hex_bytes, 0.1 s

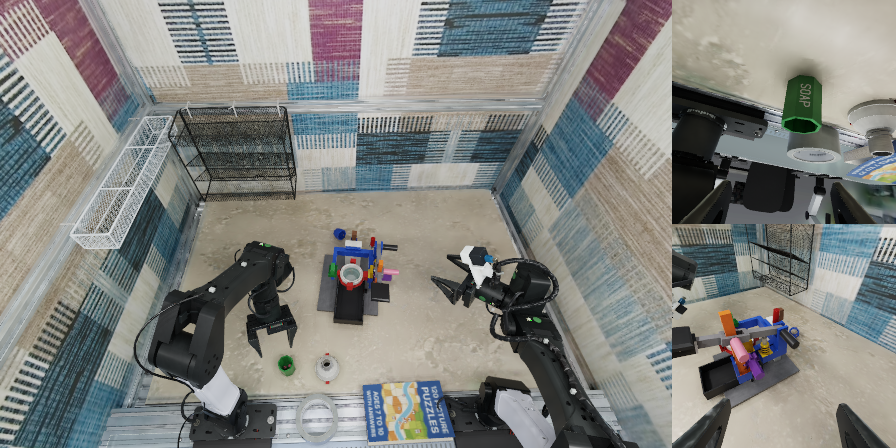R 250 691 399, -74 21 63, 65 1 76, 73. L -163 800 248, 10 82 -56, 94 12 33, 68. Camera 915, -2 79 62, 100 2 0

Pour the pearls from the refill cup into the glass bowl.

8008008008008008003377F87FA8307FF7FB80841C
